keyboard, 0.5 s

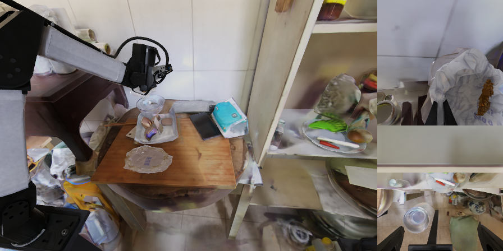R 482 110 311, 6 88 46, 99 0 -12, 92. L -208 254 666, -29 29 91, 24 95 -23, 5. Camera 418, -4 63 77, 100 6 0

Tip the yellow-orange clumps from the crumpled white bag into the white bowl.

L> d14 f5 s14 i9 e1 j8 x5
